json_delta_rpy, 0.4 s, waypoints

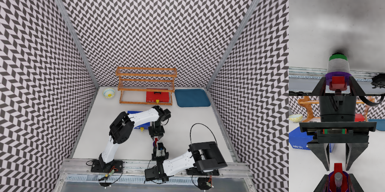R 122 -24 101, 96 12 -25, 13 -99 0, 33. L 167 -17 79, -35 -3 -94, 14 -99 -2, 38. Camera -139 46 908, 64 3 -77, 3 -100 -1

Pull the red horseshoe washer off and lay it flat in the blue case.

{"right": {"position": {"x": 0.1, "y": -0.1, "z": -0.7}, "rotation": {"roll": -0.2, "pitch": -0.2, "yaw": 0.0}, "grip": 0.35}, "left": {"position": {"x": 0.3, "y": -0.7, "z": 5.0}, "rotation": {"roll": -1.1, "pitch": -0.7, "yaw": 0.0}}}
